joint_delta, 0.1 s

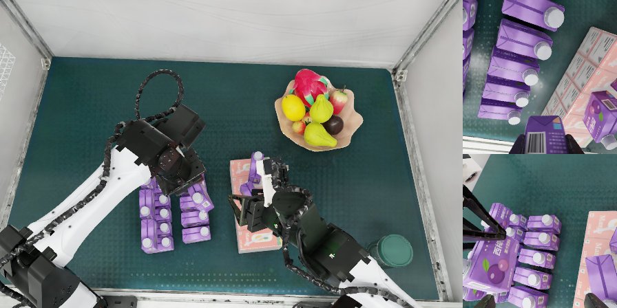R joints 43 62 46 -19 -4 35, 244 -53 200, 55 61 -57, 36 -79 -50, 63. L joints -35 102 95 -74 11 -66, 279 64 170, 2 -25 -97, 51 -83 22, 29. Camera 40 -20 907, 39 0 -92, 3 -100 2

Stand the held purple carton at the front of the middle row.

R543416389598620414493 L460475455505415539495
